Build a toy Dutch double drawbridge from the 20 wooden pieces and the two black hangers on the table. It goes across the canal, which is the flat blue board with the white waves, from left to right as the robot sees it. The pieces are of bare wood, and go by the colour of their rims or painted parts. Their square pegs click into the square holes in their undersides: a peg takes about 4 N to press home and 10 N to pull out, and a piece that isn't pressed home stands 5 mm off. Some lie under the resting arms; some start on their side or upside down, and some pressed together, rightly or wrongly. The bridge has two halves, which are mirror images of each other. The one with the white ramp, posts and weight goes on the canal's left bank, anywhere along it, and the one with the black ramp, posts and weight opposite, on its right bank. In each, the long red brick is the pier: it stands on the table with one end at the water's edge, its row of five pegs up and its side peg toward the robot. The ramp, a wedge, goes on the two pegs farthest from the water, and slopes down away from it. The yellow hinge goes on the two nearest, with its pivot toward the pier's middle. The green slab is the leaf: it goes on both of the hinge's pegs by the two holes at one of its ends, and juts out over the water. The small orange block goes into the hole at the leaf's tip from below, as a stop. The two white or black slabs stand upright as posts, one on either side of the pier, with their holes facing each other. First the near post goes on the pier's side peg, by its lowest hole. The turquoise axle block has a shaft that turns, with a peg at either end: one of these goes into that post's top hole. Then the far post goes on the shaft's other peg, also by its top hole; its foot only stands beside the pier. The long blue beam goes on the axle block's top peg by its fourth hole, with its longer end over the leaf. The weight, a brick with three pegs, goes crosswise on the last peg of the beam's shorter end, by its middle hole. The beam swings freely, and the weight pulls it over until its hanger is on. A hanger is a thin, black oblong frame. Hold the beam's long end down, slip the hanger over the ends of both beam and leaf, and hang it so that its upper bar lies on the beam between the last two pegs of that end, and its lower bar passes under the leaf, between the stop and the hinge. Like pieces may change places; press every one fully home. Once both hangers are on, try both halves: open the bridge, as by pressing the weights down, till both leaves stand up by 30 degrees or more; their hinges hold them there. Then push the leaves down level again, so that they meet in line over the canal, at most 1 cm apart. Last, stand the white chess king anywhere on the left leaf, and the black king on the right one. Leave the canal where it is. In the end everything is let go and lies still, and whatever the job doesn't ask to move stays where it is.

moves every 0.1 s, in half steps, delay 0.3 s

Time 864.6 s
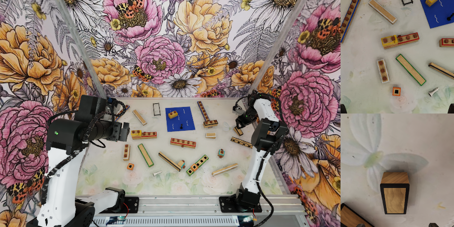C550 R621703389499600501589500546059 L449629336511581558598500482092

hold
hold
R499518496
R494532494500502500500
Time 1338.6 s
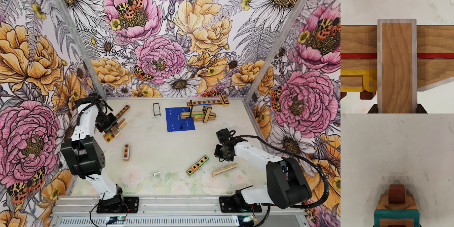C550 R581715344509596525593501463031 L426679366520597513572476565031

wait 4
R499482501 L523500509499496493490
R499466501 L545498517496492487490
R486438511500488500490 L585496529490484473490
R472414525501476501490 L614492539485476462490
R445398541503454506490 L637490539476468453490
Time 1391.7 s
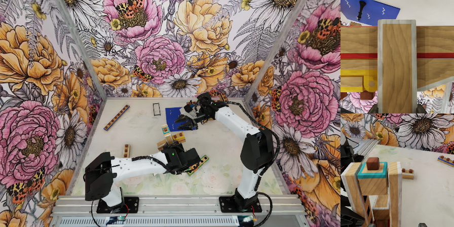C550 R511658360407529476475498597040 L504674345486547587406522473031

R500518500494498500500 L503496500
R500516500494498500500 L501496499
R500516500494498500500 L501496499
R500516500494498500500 L501496499
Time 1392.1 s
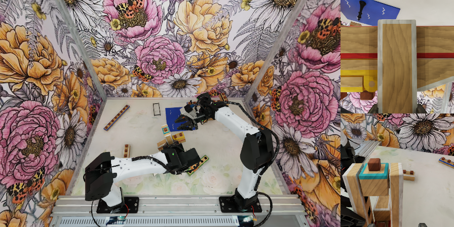C550 R511658360407528476474498597040 L504674345486547587406522473031

R499516499494498500500 L501496499
R500516500492498500500 L501496499
R500516500492498500500 L501496499
R514492506494500500500 L503522500496500507490
R527468510499500499500 L503550500493502518490
R554464511496516487500 L500586500490504532490
R574476506490530473500 L497618497486504545490
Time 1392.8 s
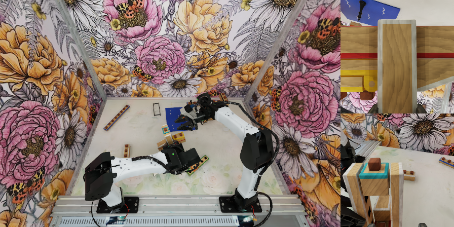C550 R511658360407528475474499597040 L504674345486547587406522473031

R583512499480550460500 L492624494487504541490
R586524499478564455500 L487612496490504532490
R583536504476576459500 L487570496494504520490
R581540524480584466500 L493538499499504513490
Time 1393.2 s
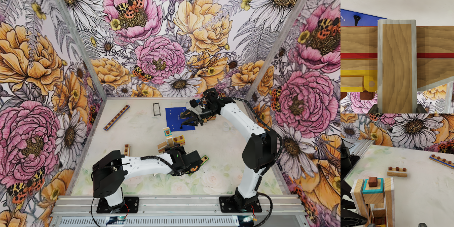C550 R521652363407534486486501599040 L505686346480549585404509473031

R583544538482590476500 L496522499499502510490
R586538547486594483500 L492522497499502513490
R582526548490592493500 L486522497496502516490
R576514548497586500500 L486522497496502516490
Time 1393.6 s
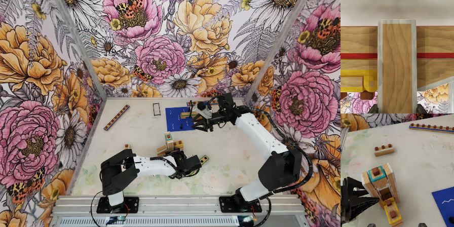C550 R533657360415550513523512597040 L505692346480549585404507473031

R551502543503562503500 L486522497496502516490
R532496538504540501500 L487522496496502516490
R517494534506522500500 L487522496496502516490
R511498525507514499500 L487522496496502516490
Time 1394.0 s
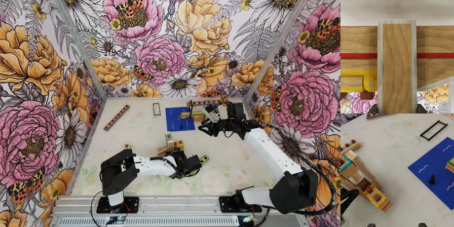C550 R544661362427555541558517580040 L505692346480549585404507473031

R510500521507510499500 L487522496496502516490
R507500518507508499500 L487522496497502517490
R508502517507508499500 L487520496496502516490
R507502516506508497500 L489516497497502511490
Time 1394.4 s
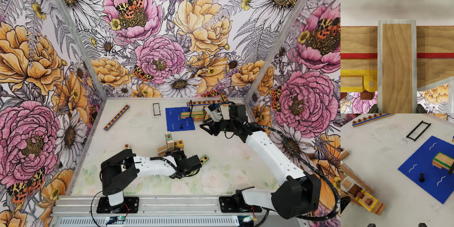C550 R545660364429554546563518576040 L505693346480549585404507473031

R507502516506506497500 L489510497499502510490
R507502516506506497500 L490508499500502508490
R506502514506506497500 L492506497499500507490
R506502514506506497500 L493506499499500507490
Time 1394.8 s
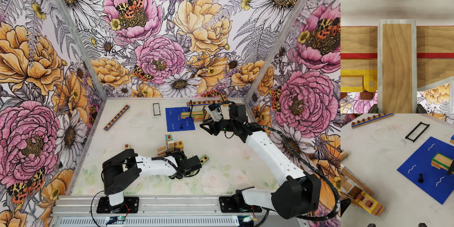C550 R545660364429554546563518575040 L504694345479549585404503474031

R506502514506506497500 L493506499
R506502514506506497500 L493504499
R506502514506506497500 L493504499
R504502513506504497500 L493506499
R503502508 L494504500
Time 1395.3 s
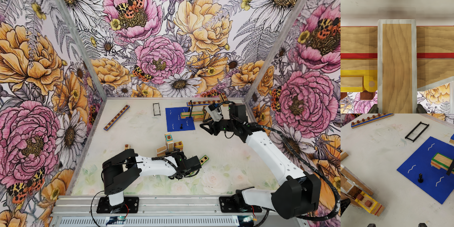C550 R546660364430554547564518575040 L504694345479549584403503474031

R503502506 L493504499
R501502504 L493504499
L493506499
L494504500
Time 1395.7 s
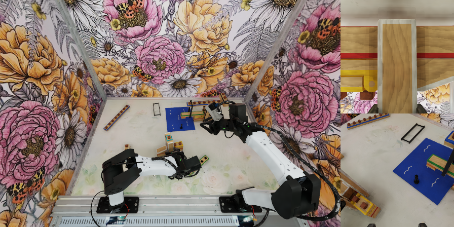C550 R546660366431554549565516574040 L504694345479549584403503474031

L494504500
L494504497
L494504497
R501504501 L494504497
R500504500 L494508497500500506490
R500504500 L494512497500502506490
L494518497500502506490
L493522499500500506490
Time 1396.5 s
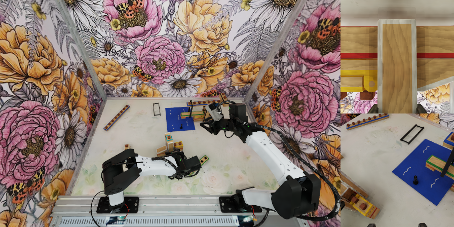C550 R546660366431553549565515574040 L504694345479549584403503474031

L496526499500500506490
L496526499500500506490
L494528497500500506490
L493526499500500506490
L493526496497502506490
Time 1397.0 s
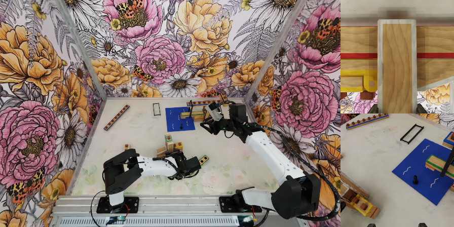C550 R546660366431553549565515574040 L504697345478549584403502474031

L492526494496502507490
L492526491493502507490
L490530490490502507490
L490534490490502507490
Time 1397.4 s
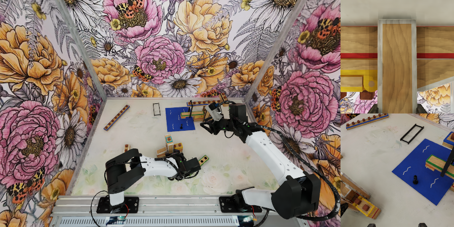C550 R546660366431553549565515574040 L504699345478549585403501475031

L490536487487502507490
L490536487487500507490
L489536489489500506490
L492536489489500506490
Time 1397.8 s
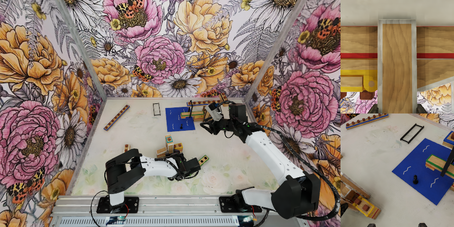C550 R546660366431554549565515574040 L504699345479549585403501475031

L492536489487500504490
L492536489487500504490
L492534489487500504490
L492536489487500504490
L492536489487500504490
L492536489487500504490
L492536489487500504490
L492534489487500504490
L492534489487500504490
L492534489487502504490
L493534487487502504490
L493534487487502504490
L493534487487502504490
L493534487487502504490
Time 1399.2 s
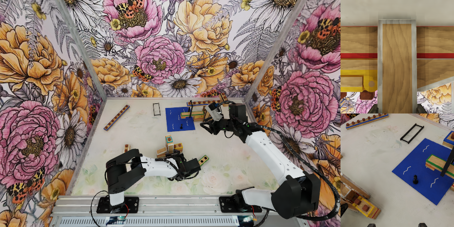C550 R546660366431554549565515574040 L504699345479548585403501475031

L493534487487502504525
L493534487486502503525
L494532489486502503522
L497512494493500501500
hold
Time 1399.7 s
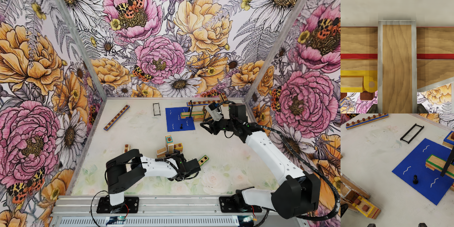C550 R546660366431554549565515574040 L503702344478550584403499476054

hold
R494512494484506504500 L507490487
R489524486470512507500 L511480480500500497500
R480544474446524511506 L516456465503498497500
R476556462429532514506 L520432452507498496500
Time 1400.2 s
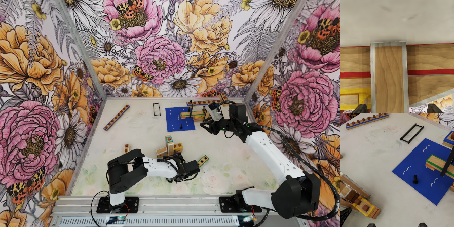C550 R546661366431554549565516574040 L503703344478551583403498475054

R475564452417540512512 L503390449507496496500
R480566449412546511509 L478360452508494497500
R483562443411550507508 L441342483509478480500
R487556442412554503500 L417332510510462462500
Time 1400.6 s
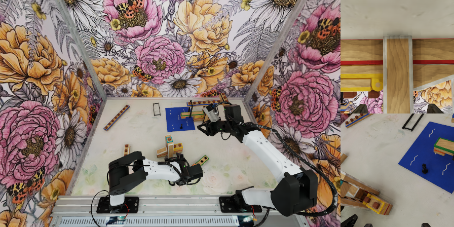C550 R542668362433562541571537560050 L508698337480552583403501476054

R490552439415558497500 L402348527509448446500
R493546436417560493500 L395370536507440439500
R496542434419562487500 L395394531507436434500
R500540432421564483500 L400404524509436429500
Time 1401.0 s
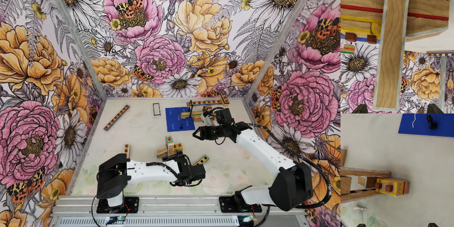C550 R539679354440576526580556522058 L501676336477552582409518463054

R506538429424568477500 L402408518512436426500
R510538425425570473500 L402410515514436424500
R516536422431572467500 L401416508517436424500
R520534421434572462500 L401422503520434424500
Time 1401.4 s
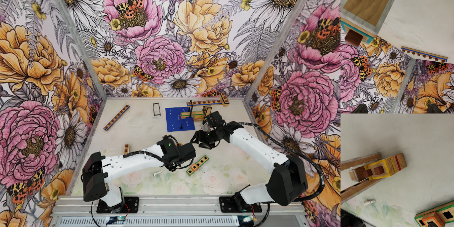C550 R537686345450586510584551479058 L486663343469558575437546438054

R523532421441570457500 L407444503523436424500
R526530424445570456500 L412462505524434425500
R523536438459556462500 L443518517520454443500
R520542449469544469500 L476572527514472463500
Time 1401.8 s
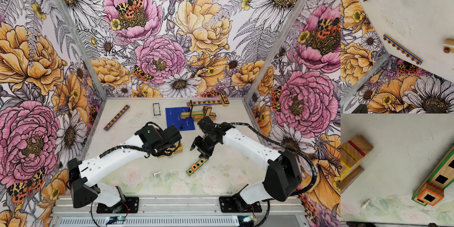C550 R537693334465594495577526442058 L471653346466564569481567428054

R518532465480528477500 L504566524509490477500
R518522473486518483500 L517524523511496480500
R514508483492510489500 L520482520517498480500
R513504484493506490500 L511478514514498486500
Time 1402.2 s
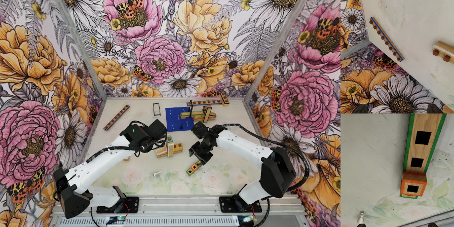C550 R537699327475596487565507424058 L462663347462568563507570429054

R514504483492504491500 L504480507510498490500
R514504483492504491500 L501482504509498492500
R514504483492504491500 L501482504509498492500
R514504483492504491500 L501482504507498493500
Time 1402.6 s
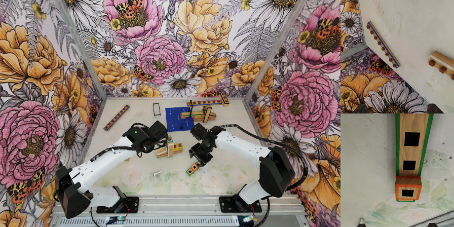C550 R537699328476596488563506422058 L464663349465567565511572431054

R514504483492502491500 L500482503507500493500
R514504483492502491500 L500482503507500493500
R514504483492502491500 L500482503507500493500
R514504483492502491500 L500482503507500493500
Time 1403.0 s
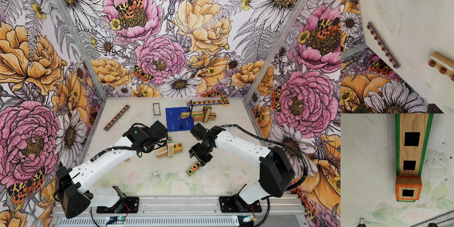C550 R537699328476596488562506422058 L464663349466567565511572432054

R514504483492502491500 L500482503507500493500
R516504482492502491500 L499482501507500493500
R514504483492502491500 L499484501506500494500
R513502484493502493500 L499486501
R511502486494502494500 L499488501
R510502487494502494500 L499488501
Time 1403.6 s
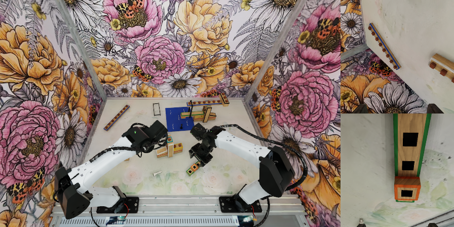C550 R538699327476596487562505422058 L464663350467567566512573433054

R510502487494502494500 L497488500
R510500487494500494500 L497488500
R510500487494500494500 L499488501
R510500487494500494500 L499490501
R510500487496500496500 L499490501
R509500489496500496500 L499490501
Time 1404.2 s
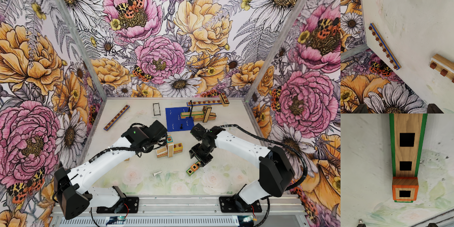C550 R538700327477596486562504421058 L464662350467567567513573433054

R509500489496500496500 L500490500
R504520484497500494500 L500490500
R499534482497498494500 L500490500
R496538482499498493500 L500490500
R492534491 L500490500
R492530497 L500490500
R496526499 L500492500
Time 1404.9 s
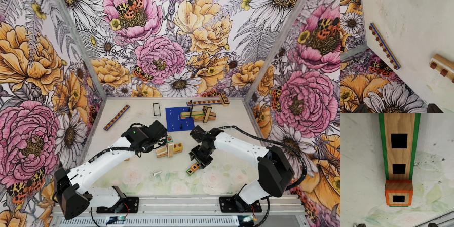C550 R538704324479597484563501422058 L464662350467567567513573433054

R497524497 L501494501
R497516497 L501496501
R497514497 L501496501
R497516497 L501496501
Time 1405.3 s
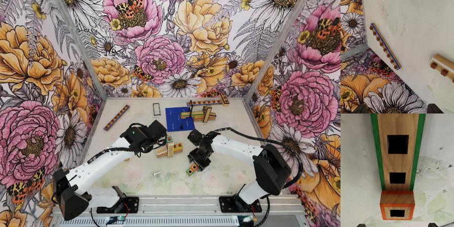C550 R537708324480597485563501422058 L464662349468567567514574434054

R499518496 L501496501
R500518494 L501496501
R500510494 L501496501
R501506496 L501496501
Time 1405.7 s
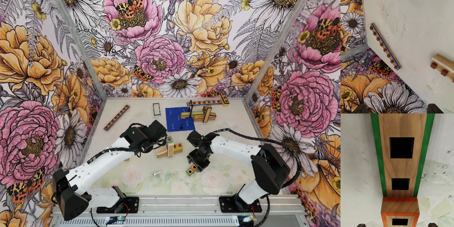C550 R536710324479597486563502422058 L464662349468567567514574434054

R501502496 L501496501
R504502496
R504502496
R504502496
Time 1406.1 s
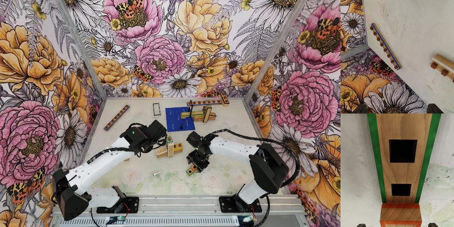C550 R536711324479597486563502422058 L464661350468567567514574434054

R504502496
R504502496
R504502496
R503502494
R503502494
R503502494
R504502496
R504502496
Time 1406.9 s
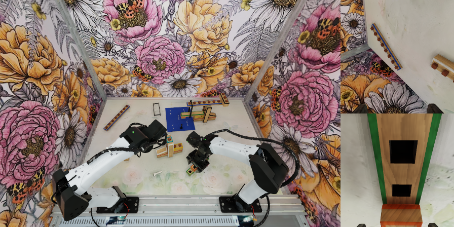C550 R536711324479597486563502422058 L464661350468566567514574434054

R503502497
R503500497
R503500497
R503500497
R503500497
R503500497
R503500497
R503500497
R503500497
R503500497
R503500497
R503500497499502499460
R503500497500502500460
R501500499500500500462
R501500499500500500471
R501500499500500500471
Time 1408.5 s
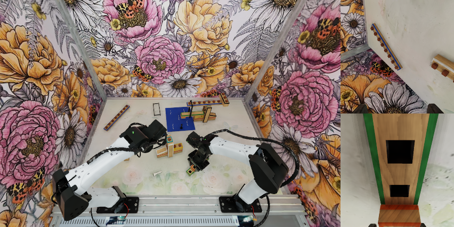C550 R536711324480597486562501422031 L464661350468566567514574434054

R501500499500500500471
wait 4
R501482499
R500464500
R490434510504490510490
R476402527513482521490
R456380549528464540490 L510508504499490482500
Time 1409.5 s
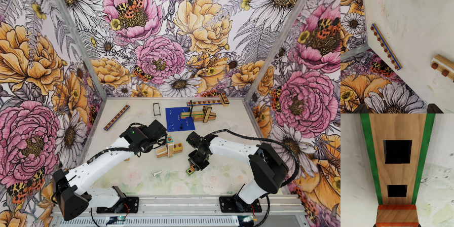C550 R537711323481597484562499422031 L464661350468566567514574434054

R449372559538450552490 L518514507499482465500
R452372562545440557490 L532522510497470441500
R450372563552434558490 L544530513495464424500
R452368562562430557490 L555532516492458415500
